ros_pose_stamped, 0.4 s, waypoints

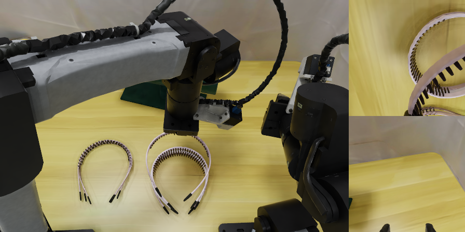R 220 -260 208, 87 -26 -41, -27 -96 3, 31. L 212 -54 118, 1 1 -100, -99 11 -1, 5. Camera -58 -21 592, 54 -4 -84, -4 -100 2
right_pose: {position: {x: 0.2198, y: -0.2601, z: 0.2085}, orientation: {x: 0.834, y: -0.108, z: 0.533, w: 0.089}}
right_gripper: {position: 0.0313}
left_pose: {position: {x: 0.2116, y: -0.0536, z: 0.1184}, orientation: {x: -0.668, y: 0.744, z: 0.000, w: 0.008}}
left_gripper: {position: 0.0050}

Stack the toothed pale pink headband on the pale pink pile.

right_pose: {position: {x: 0.2196, y: -0.2604, z: 0.2085}, orientation: {x: 0.834, y: -0.108, z: 0.534, w: 0.090}}
right_gripper: {position: 0.0315}
left_pose: {position: {x: 0.2111, y: -0.0574, z: 0.0976}, orientation: {x: -0.669, y: 0.743, z: -0.002, w: 0.005}}
left_gripper: {position: 0.0000}
